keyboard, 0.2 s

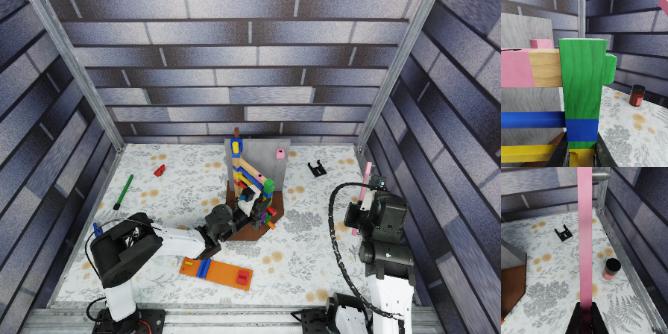R 312 610 371, 22 53 82, 97 0 -25, 10. L 50 690 443, 75 0 66, 66 1 -75, 22. Camera 875, 0 77 64, 100 0 0

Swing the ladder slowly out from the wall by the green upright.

R> x10 L> a8 s6 e4 x2
